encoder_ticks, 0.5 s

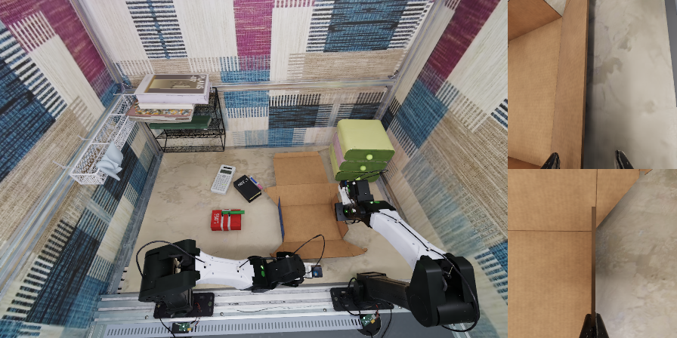R joints 3 71 42 -33 2 1, 293 -299 90, 46 -1 -89, 2 -100 2, 2. L joints -82 96 47 2 -20 23, 110 -96 69, 41 -60 -69, -88 -4 -48, 40. Camera -109 46 883, 63 0 -78, -3 -100 -3
2084,2852,2531,1670,2074,2062,2,1111,3140,2584,2074,1823,2314,40

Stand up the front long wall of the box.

2084,2852,2531,1670,2074,2062,0,1127,3167,2537,2249,1854,2429,40
